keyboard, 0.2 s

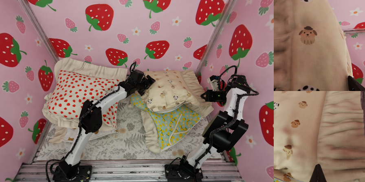R 400 656 493, -37 74 56, 93 33 17, 0. L 88 699 619, 64 54 54, 55 -82 17, 94. Camera 876, 0 78 63, 100 0 0

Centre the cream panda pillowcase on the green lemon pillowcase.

R> a2 f8 w27 k1 e5 j7
